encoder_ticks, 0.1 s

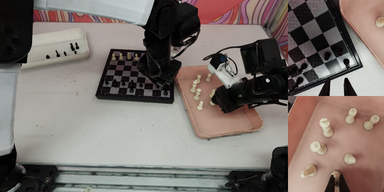R joints 15 65 20 -11 -9 -14, 243 -213 34, 50 30 -82, 51 -86 0, 8. L joints -55 118 94 -55 -7 -24, 267 -42 73, 19 -8 -98, -50 -87 -3, 18. Camera -141 -8 483, 66 2 -75, 3 -100 0
2215,2784,2279,1917,1944,1893,8,1422,3388,3114,1421,1970,1778,18

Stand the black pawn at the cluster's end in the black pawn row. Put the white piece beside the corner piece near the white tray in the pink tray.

2215,2784,2279,1917,1944,1893,3,1409,3405,3122,1471,1976,1810,17
